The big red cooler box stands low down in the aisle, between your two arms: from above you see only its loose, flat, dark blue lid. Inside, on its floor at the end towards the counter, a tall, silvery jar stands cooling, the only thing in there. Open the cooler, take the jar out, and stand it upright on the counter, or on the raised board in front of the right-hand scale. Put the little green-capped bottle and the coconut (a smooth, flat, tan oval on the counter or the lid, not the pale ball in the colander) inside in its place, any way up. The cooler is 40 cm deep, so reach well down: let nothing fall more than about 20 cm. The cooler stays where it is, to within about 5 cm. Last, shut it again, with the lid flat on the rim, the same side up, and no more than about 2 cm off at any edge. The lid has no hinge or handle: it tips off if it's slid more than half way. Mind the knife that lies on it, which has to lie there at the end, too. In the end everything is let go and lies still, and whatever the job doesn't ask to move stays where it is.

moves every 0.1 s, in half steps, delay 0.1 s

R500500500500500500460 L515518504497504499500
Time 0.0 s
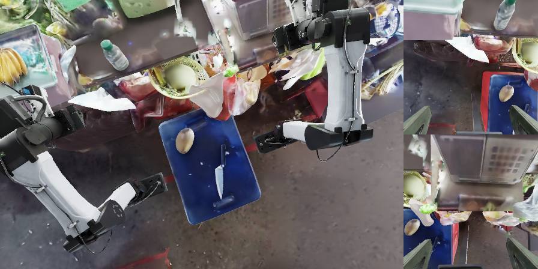C582 R560668348484589543594500534092 L393668285484589542593499538092

R500500500500500500460 L528538509497506499500
R500500500500500500460 L542552513497510499500
R500500500500500500460 L550552512497510499500
R500500500500500500460 L552552511497510499500
R500500500500500500477 L550554512497508499500
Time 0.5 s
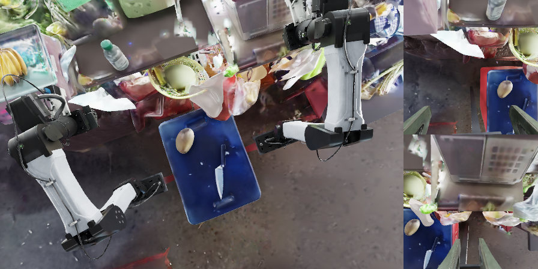C582 R560668348484589543594500534004 L401680287490592539595498530092

L550554512497508499500
L548554512498508501500
L550554512498508501500
L549556510497508499500
L550556507496508500500
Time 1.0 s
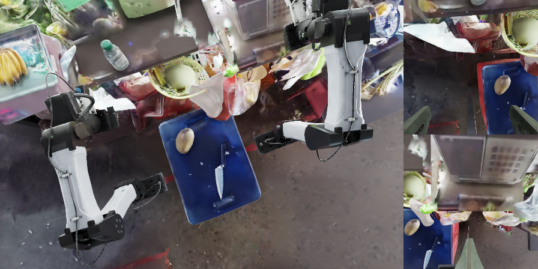C582 R560668348484589543594500534000 L413694291495593536598497521092

L547556506496508502500
L549556505498508501500
L548558504498508501500
L549558501496508500500
L549558501496508500500
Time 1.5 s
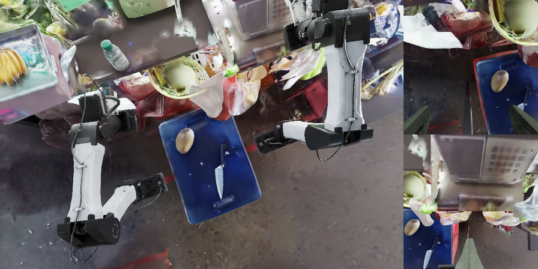C582 R560668348484589543594500534000 L424708292499595532599497512092

L549560501494508501500
L548566499494508501500
R496504497 L549568496492508502500
R493506495500496500500 L548568495492508502500
R479520479499488498500 L549568492492508502500
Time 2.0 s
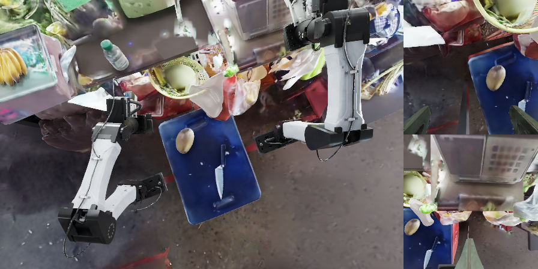C582 R560670348484590541594501534000 L435722291502596529600497502092

R461528465503478496500 L546568489492508502500
R452532454505470497500 L545568483493508503500
R452528450508468498500 L544568481493508503500
R451530448507468497500 L542568477493508503500
R447534450507466497500 L540568477493508503500
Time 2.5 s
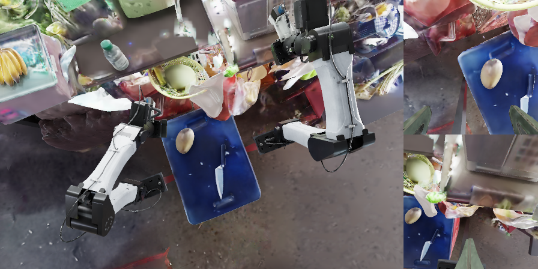C582 R551679339479591536587501550000 L446736288504597524600497493092

R450536451507468497500 L537570471493508503500
R451536453507468497500 L535570468491508504500
R453536454507468497500 L533568462491508504500
R453536454507470497500 L533566462494508505500
R453536454507470497500 L531566458494510505500
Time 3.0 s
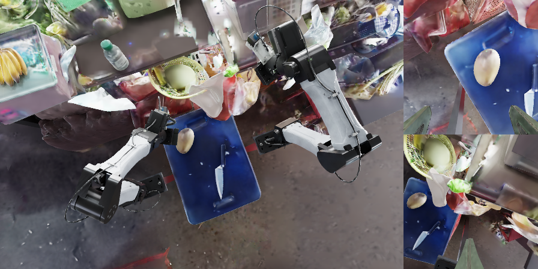C582 R540689328472591530572499570000 L454751282505598519599498485092

R453536454505472497500 L528568458494508505500
R454536455505474497500 L528568456492508506500
R454538455505474497500 L528566456492508506500
R452538456505474497500 L527568458494508505500
R455536457506474499500 L524568462495506504500
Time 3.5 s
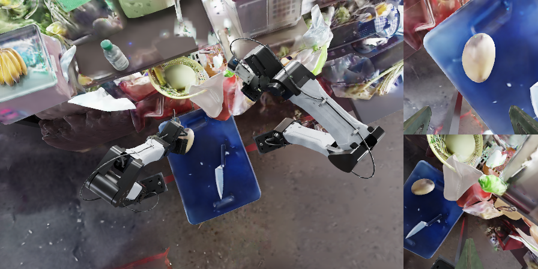C582 R529699317469592523554497584000 L462765273505599514597498475092

R471522472504484500500 L511546472496502506500
R475518476504488500500 L502544481496500506500
R473516480505488502500 L504542494
R472520478504486500500 L501546493
R479516484503490501500 L498536492
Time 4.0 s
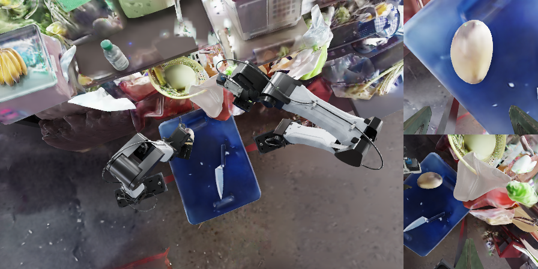C582 R523705310467593519542496591000 L464775269504599511596499473092

R481514487503492501500 L498530496
R481510489503492501500 L499526498
R484510490502492499500 L497524499
R486508493504494500500 L498522501
R486508493504494500500 L499520503
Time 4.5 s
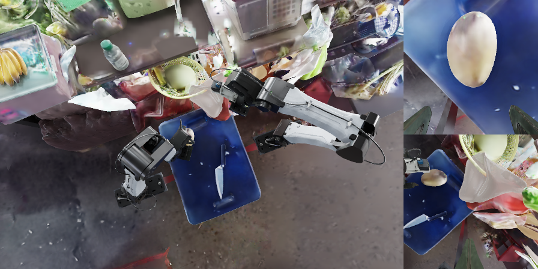C582 R520708307467593517536496593000 L464780268504599511596499474092

R486508493503494501500 L499520503
R486508493503494501500 L503518505
R489506496 L503512505
R492502497 L504506509
R494500501 L508504512
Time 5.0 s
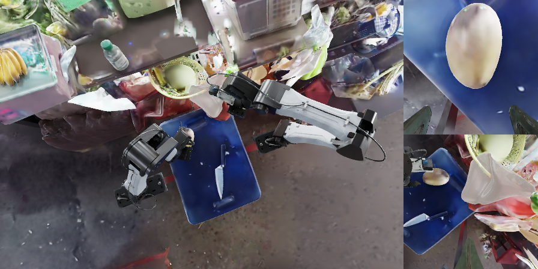C582 R518710306467593516534496594000 L463783267503599510596500474092

R494498501 L507502510
R495498503 L507502510
R495498503 L508502512
L505502511
L504500509
L503500505
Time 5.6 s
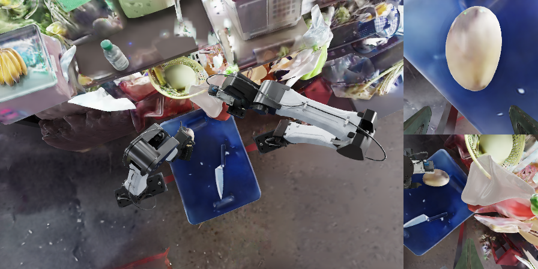C582 R518709306466592517533495594000 L464783268503599511596500474092

hold
hold
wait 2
L502520504502504499500
L503538505504506498500
L499552503502508499500
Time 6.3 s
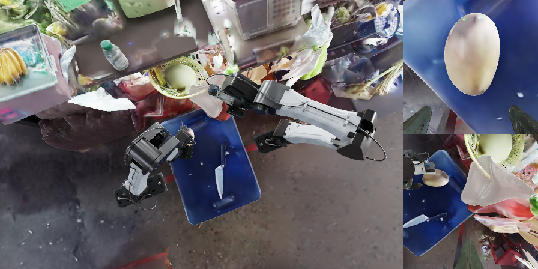C582 R518709306466592517533495594000 L465786270505599514596499474092

L496554500503510501500
L497554504503510501500
L495556504503510501500
L497550508503510501500
L497544512502510504500
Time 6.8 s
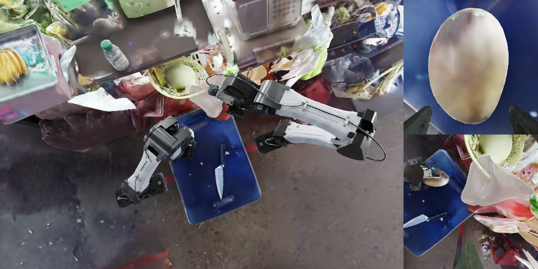C582 R518709306466592517533495594000 L466798272507598517595499470092

L501530521502508504500
L505520529503506501500
L500510524
L502506523
L502504519
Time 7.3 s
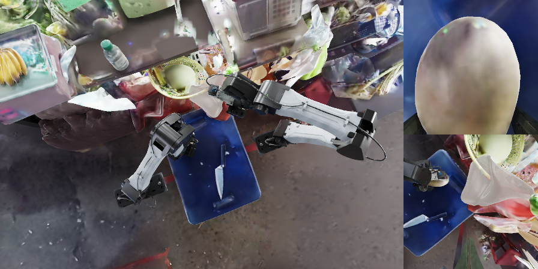C582 R518709306466592517533495594000 L467803275506598519595500468092

L502502519
L502502514
L502502513
L502502514
L503502516
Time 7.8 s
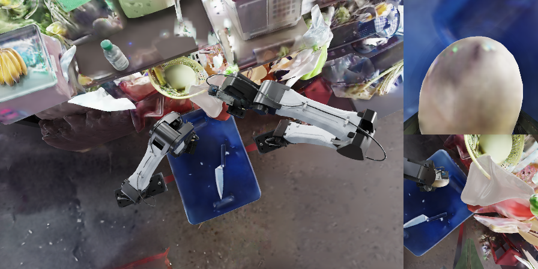C582 R518709306466592517533495594000 L468803279506598520595501467092

L503502512
L500502504
L497502499496504500500
L496502497496504500500
L496502497495504498500
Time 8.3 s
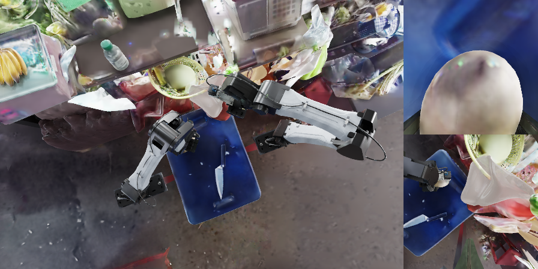C582 R518709306466592517533495594000 L469803281506598520594501467092

L496502495495504498500
L496502495
L497500493
L498500496
hold
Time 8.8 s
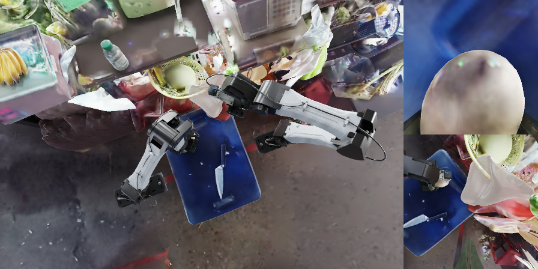C582 R518709306466592517533495594000 L469803281507598518594500465092

hold
hold
hold
L499500498500498500478
L499500498501498502478
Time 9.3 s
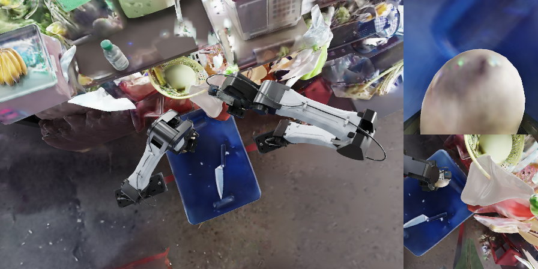C582 R518709306466592517533495594000 L469803281507598518594500465089

L499500498500498500482
L499500498500498500482
L499500498500500500482
R494522496503496496500 L499490498
R488546493506490495500 L499480498
R485568492511486490500 L499450498
R488578493514484487500 L504422505
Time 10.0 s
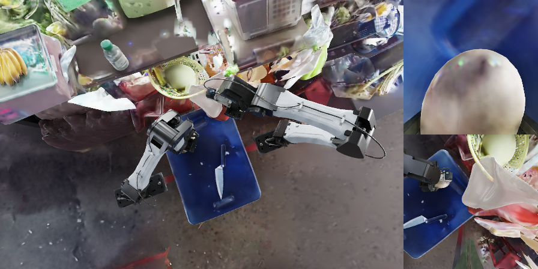C582 R515714305465592517530493595000 L468803280506598517594500465089

R488574494516482488500 L506398522506498495490
R492570497516482488500 L513390545515498490490
R496552500513486489500 L516404552517498490490
R496546500513488489500 L495414549515498490490
R491544500514488491500 L472422542511498495490
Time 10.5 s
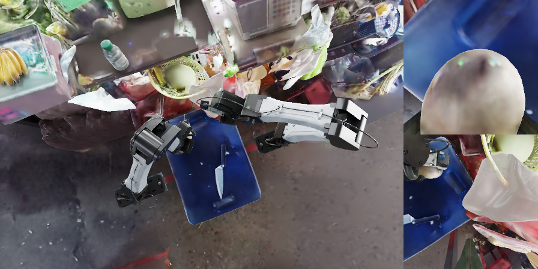C582 R511730303468592521518484597000 L465787279505599514595500468089

R491548500513486489500 L457418545511496495490
R498536501509490491500 L477434544513500494490
R498534501509490491500 L479432548514502493490
R494536501510488493500 L470430543513502494490
R493546499512486492500 L455420546513500496490
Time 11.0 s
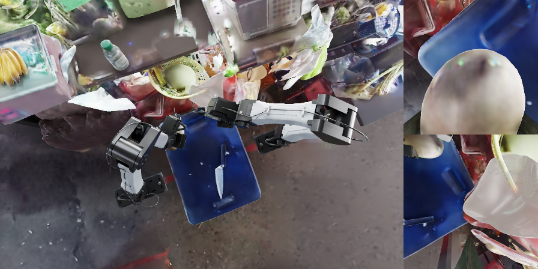C582 R508738302469592524511479597000 L455777282504599513596500473089

R498538501511490490500 L470432548515502495490
R497538499511490490500 L469432546517504494490
R492538502512488492500 L462430540513504496490
R491546500512486492500 L451420541513502496490
R498536501509490491500 L465432543518504496490
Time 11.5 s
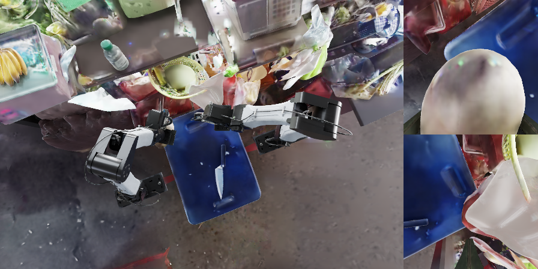C582 R506747301470592526503473596000 L444767285503599512598500478089

R499538503511490490500 L469428546520504495490
R492540506512488492500 L464424540518504496490
R492548506512486492500 L452414539518500496490
R498536505509490491500 L465424548522502496490
R498536505509490491500 L465420543523504498490
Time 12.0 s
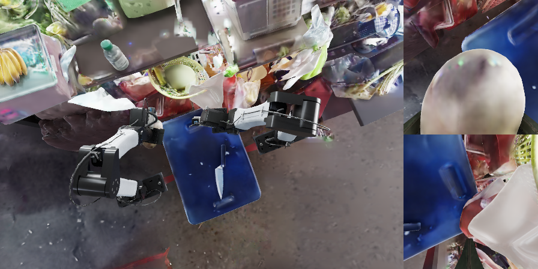C582 R504756300472592529496469595000 L434757284503599513598499482089

R491538509510488493500 L461416534522504496490
R490546511512488492500 L449408529523502498490
R494536510510490493500 L461420539524504500490
R487538515510488493500 L463420533524504500490
R476542520511488495500 L458414524524504500490
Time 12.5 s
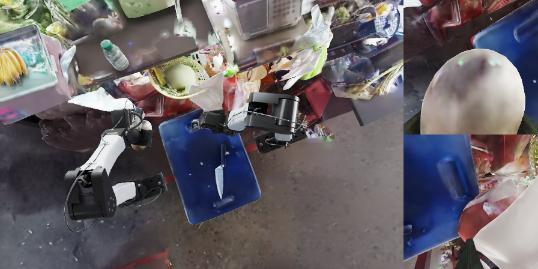C582 R502765301472591531489465593000 L425748281504599513599498485089

R477544522513488494500 L455416522524502500490
R467546533514488498500 L462422532525504501490
R458550542515486499500 L471432536523506502490
R461558552514486498500 L482444537522508500490
R466560558513488496500 L489452541523506502490
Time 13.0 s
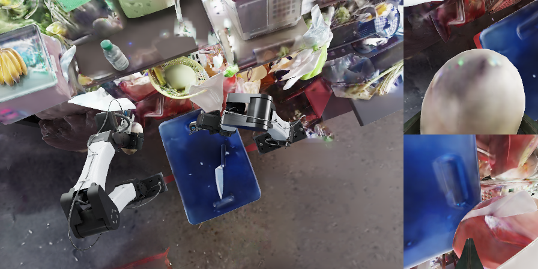C582 R498778305472590534481460590000 L418741277504599514599498488089

R464558564512488497500 L494456543521506501490
R463558566512488497500 L496458542521506501490
R465556566510488497500 L496458542521504501490
R467552560508488498500 L496458542521504501490
R472538544506488499500 L495464536519502502490
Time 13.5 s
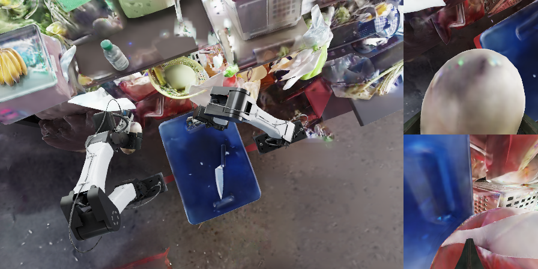C582 R494791316472588538476455586000 L418738280504598519599498485089

R474530539506490499500 L498478523512502501490
R474526534504490500500 L500492509
R474526534505492502500 L498498505
R480522532503494501500 L498498505
R483520528 L498498505
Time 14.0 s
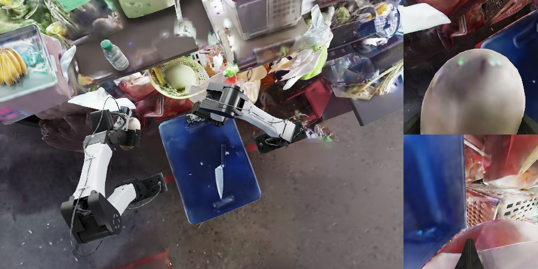C582 R491797321470587539471452583000 L418736282504597523599499484089

R483514524 L497498504
R484512523501496502500 L499500503
R486514522
R486514522503496501500
R484514523
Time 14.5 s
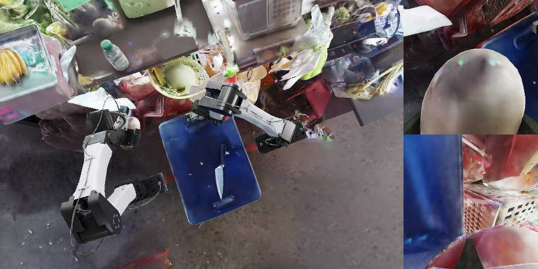C582 R490799323470587539469452582000 L418735282504597524599500485089

R485508520
R486504518
R488502517
R487502515
R489502514
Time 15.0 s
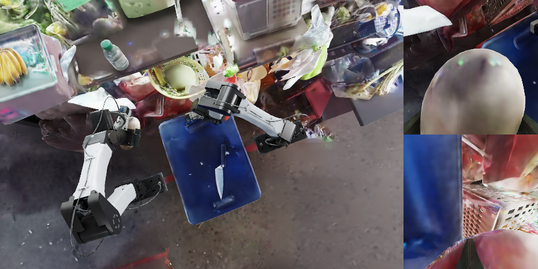C582 R489800324470587540468452582000 L418735282504597524599500485089

R489502514
R493500512
R496500506
hold
hold
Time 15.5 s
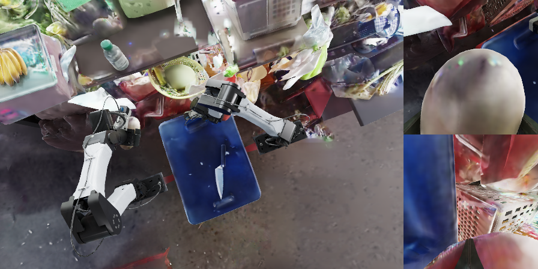C582 R488800326469586540469451582000 L418735282504597524599500485089

hold
R496514506498500501500
R494528512496500500500
R495538513492500497500
R497540512490500498500
R497538508490500498500
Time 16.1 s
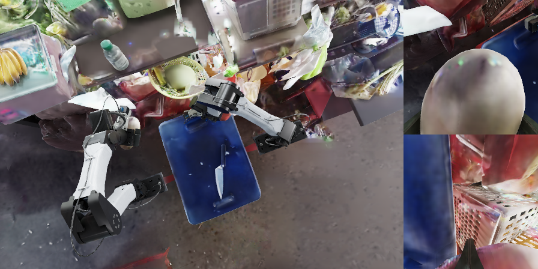C582 R487806328469587537469454583000 L418735282504597524599500485089

R499538507490498498500
R501524497493498499500
R504510485
R506502475
R511504468
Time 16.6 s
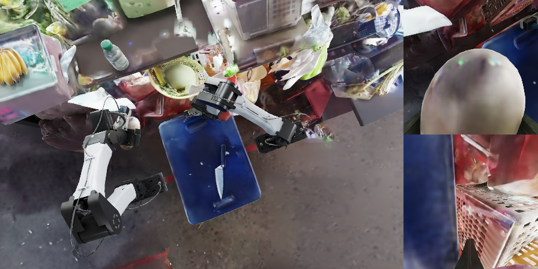C582 R486810329469589535469456584000 L418735282504597524599500485089

R517506461490498498500
R522508454482498495500
R526508448477498493500
R526508439471498494500
R526506430466496494500
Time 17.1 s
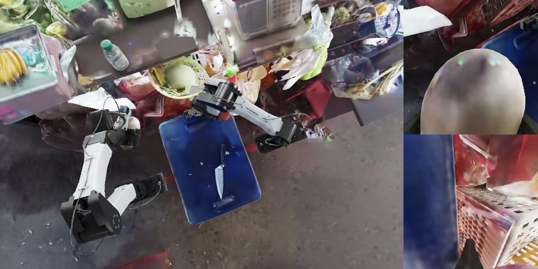C582 R486810328468589534470457585000 L418735282504597524599500485089

R525508424462496494500
R526508416460496495500
R526508410455494495500
R524510406454494496500
R524510402453494494500
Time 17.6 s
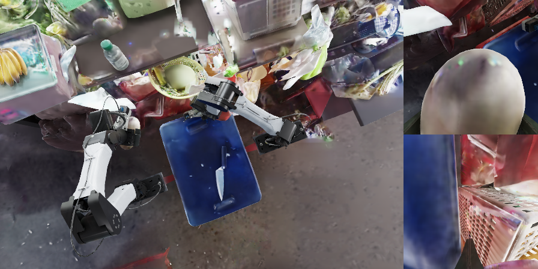C582 R488810324471592526469465588000 L418735282504597524599500485089

R527510398450496493500
R526510397449496491500
R525510395449496491500
R523510396449496491500
R522512394452496492500
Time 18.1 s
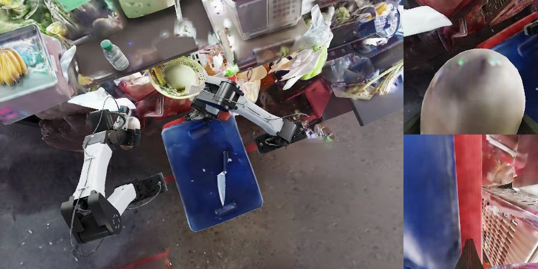C582 R491811317476596511468482593000 L418735282504597524599500485089

R522512392454496493500
R524514393462496494500
R527518390466494494500
R535520383467494491500
R545526381466494490500
